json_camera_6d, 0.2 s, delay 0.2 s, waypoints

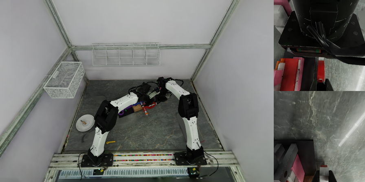R 182 99 970, -21 68 70, 41 71 -57, 12. L 126 77 900, 58 23 78, 47 70 -54, 12. Camera 871, 1 -64 -77
{"right": {"position": [0.182, 0.099, 0.970], "rotation": [0.888, -0.162, 0.430, 0.407, 0.711, -0.574], "gripper": 0.012}, "left": {"position": [0.126, 0.077, 0.900], "rotation": [0.669, -0.681, -0.298, 0.467, 0.697, -0.545], "gripper": 0.012}}

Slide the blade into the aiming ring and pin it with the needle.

{"right": {"position": [0.182, 0.100, 0.970], "rotation": [0.888, -0.161, 0.430, 0.407, 0.710, -0.575], "gripper": 0.001}, "left": {"position": [0.125, 0.077, 0.900], "rotation": [0.673, -0.671, -0.311, 0.458, 0.708, -0.537], "gripper": 0.001}}
